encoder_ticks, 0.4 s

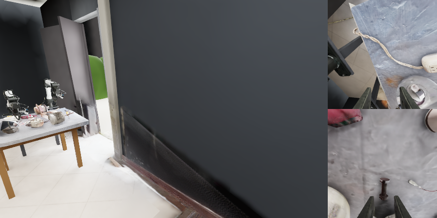R joints 0 139 123 -70 0 -92, 487 -226 45, 7 1 -100, 100 5 7, 29. L joints 5 100 89 -92 3 -70, 266 245 158, -21 -8 -98, 95 -26 -18, 41. Camera 3022 -439 709, -62 73 -28, 76 65 0
2052,3627,3447,1248,2044,996,29,2110,3185,3063,1006,2085,1255,41

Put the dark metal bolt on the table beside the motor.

2054,3637,3400,1307,2042,998,29,2110,3183,3063,993,2085,1253,42
